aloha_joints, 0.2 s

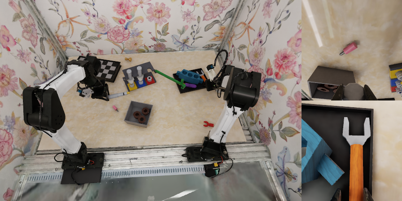R joints -22 112 57 1 -24 -31, 431 -405 20, 64 17 -75, 26 -97 0, 28. L joints -12 98 76 -65 15 -102, 302 190 118, 0 -26 -97, 100 -1 0, 27. Camera -183 -39 834, 53 0 -85, -5 -100 -3
[-0.216, 1.712, 1.334, -1.135, 0.262, -1.784, 0.29, -0.389, 1.954, 0.987, 0.016, -0.415, -0.535, 0.30]

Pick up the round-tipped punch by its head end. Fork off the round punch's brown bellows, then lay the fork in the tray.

[-0.216, 1.712, 1.334, -1.135, 0.262, -1.784, 0.00, -0.390, 1.942, 0.982, 0.008, -0.412, -0.535, 0.30]
